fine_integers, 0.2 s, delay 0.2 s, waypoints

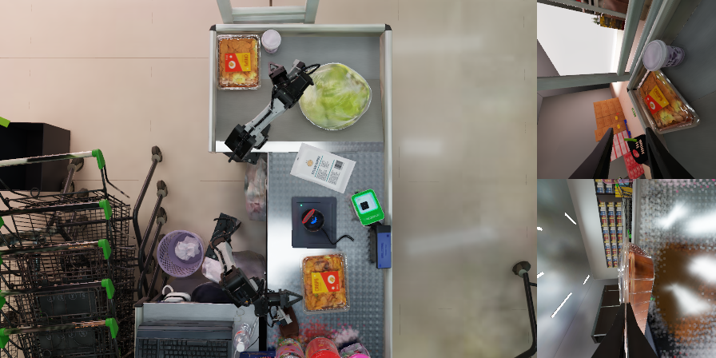R 415 -342 84, 92 38 -7, -6 -2 -100, 2. L -30 524 186, -69 58 -44, 36 -25 -90, 41. Camera 159 61 1976, -3 2 -100, 94 35 -2
41453,-34207,8388,-14226,9566,-8844,209,-2983,52429,18650,-18525,-9127,5246,4100

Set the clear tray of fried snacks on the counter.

40798,-34040,7334,-14989,10244,-8289,2468,-3570,51837,18649,-18707,-8809,5776,4222
